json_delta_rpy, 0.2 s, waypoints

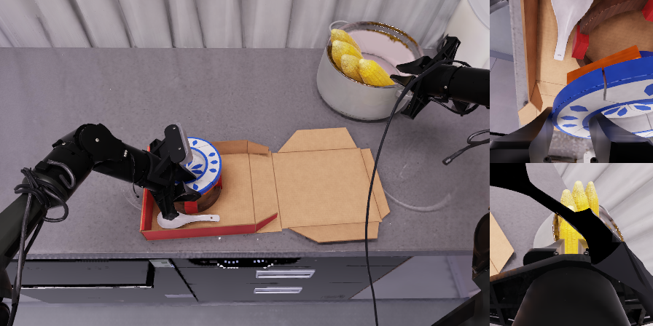R 506 -340 211, 75 39 -54, 66 -50 55, 17. L 298 92 124, 11 -59 -80, 96 26 -6, 35. Camera -8 -2 711, 52 -2 -85, -3 -100 0

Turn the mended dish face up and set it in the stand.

{"right": {"position": {"x": -1.3, "y": -0.1, "z": 1.1}, "rotation": {"roll": -0.2, "pitch": -0.2, "yaw": -0.1}, "grip": 0.18}, "left": {"position": {"x": 9.1, "y": 2.4, "z": -13.5}, "rotation": {"roll": 1.5, "pitch": -3.5, "yaw": -0.6}, "grip": 0.00}}
